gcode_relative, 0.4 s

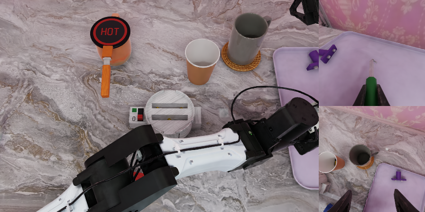R 439 -271 260, 52 17 -84, 33 -94 1, 63. L 287 -337 74, 40 -84 -37, -90 -43 -2, 16. Camera -5 1 723, 45 2 -89, 1 -100 -2

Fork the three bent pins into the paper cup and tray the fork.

T1 G91 G1 X0.0 Y0.0 Z0.0 A0.0 B0.0 C0.0 S64.1
T2 G91 G1 X0.4 Y-0.3 Z0.4 A0.1 B-0.1 C-0.2 S0.0
